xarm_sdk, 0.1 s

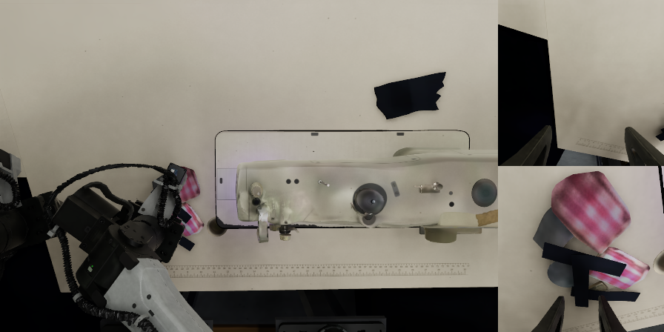R 232 152 41, -1 -1 -100, -42 -91 1, 33. L 252 335 86, 1 -1 -100, 28 -96 1, 70. Camera 371 4 741, -6 -2 -100, 0 -100 2
right.set_servo_cartesian([232.5, 151.6, 41.3, 179.4, 0.1, -24.9])
right.set_gripper_position(302)
left.set_servo_cartesian([252.0, 334.7, 86.1, 179.4, -0.2, 16.6])
left.set_gripper_position(630)

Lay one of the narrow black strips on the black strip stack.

right.set_servo_cartesian([235.3, 151.1, 28.5, 179.8, 0.0, -25.0])
right.set_gripper_position(291)
left.set_servo_cartesian([252.0, 334.7, 86.1, 179.4, -0.3, 16.6])
left.set_gripper_position(625)
